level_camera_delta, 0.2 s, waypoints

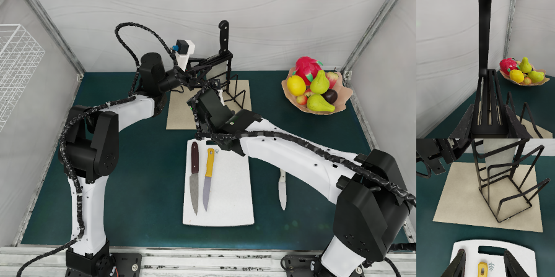R -3 553 391, -11 69 71, 99 6 10, 43. L -23 508 573, 86 0 52, 52 0 -86, 32. Camera 712, -3 87 50, 100 3 0

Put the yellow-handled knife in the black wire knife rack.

R486563420445522488499 L500500499500499501468
